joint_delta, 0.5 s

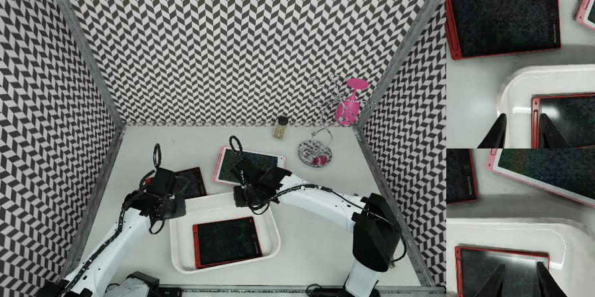R joints 50 105 83 -46 6 39, 288 12 110, 32 22 -92, 19 -97 -17, 33. L joints -18 63 49 -51 -3 -28, 245 233 125, 40 -9 -91, 16 -97 16, 34. Camera -120 75 882, 63 0 -77, 1 -100 0

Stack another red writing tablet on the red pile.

R534390394468516548500 L355465478432454356499
